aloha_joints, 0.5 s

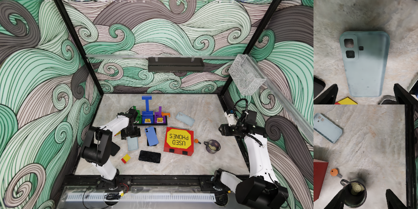R joints -20 65 59 -55 -12 -20, 266 -366 191, 52 3 -85, 6 -100 0, 60. L joints -15 97 60 -54 0 -27, 272 229 50, -1 0 -100, 20 -98 0, 85. Camera -120 60 894, 64 0 -77, 0 -100 1
[-0.266, 1.692, 1.055, -0.946, 0.000, -0.478, 0.91, -0.348, 1.128, 1.022, -0.962, -0.206, -0.355, 0.64]

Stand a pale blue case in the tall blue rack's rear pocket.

[-0.266, 1.723, 0.969, -0.820, 0.005, -0.481, 0.91, -0.348, 1.128, 1.022, -0.962, -0.206, -0.355, 0.65]
